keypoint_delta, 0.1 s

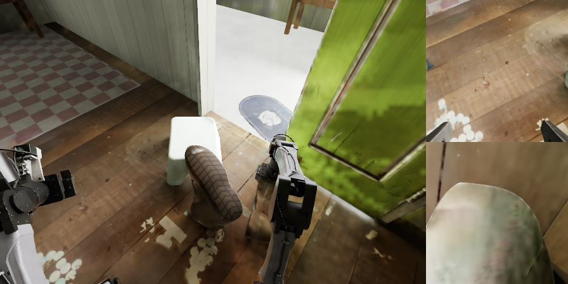R 256 787 461, 1 100 3, 93 0 -36, 81. L -432 490 277, -32 70 64, 92 6 39, 92. Camera 859, 1 75 67, 100 -1 0

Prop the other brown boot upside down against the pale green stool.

R500500500539500485461500515 L498500504503498504495498500
